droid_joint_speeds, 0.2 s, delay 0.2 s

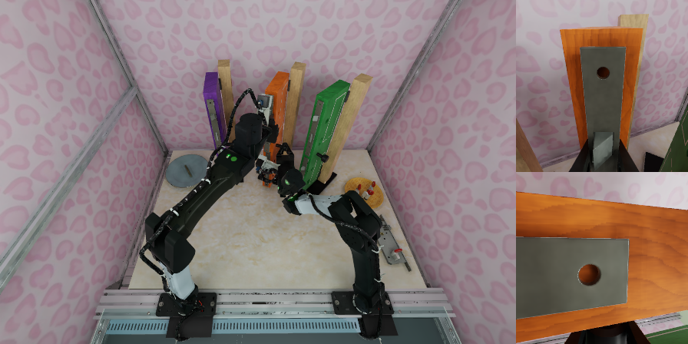R joints 37 120 72 67 39 -108, 507 -54 272, 97 -5 25, -24 11 96, 30. L joints -36 101 105 -6 -16 -1, 477 19 445, 94 -34 -5, -34 -94 0, 20. Camera -111 59 883, 63 0 -78, -1 -100 0

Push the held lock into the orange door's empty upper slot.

[0.00, 0.00, 0.00, 0.00, 0.00, 0.00, 1.00, 0.01, 0.01, -0.23, 0.40, 0.02, 0.02, 1.00]
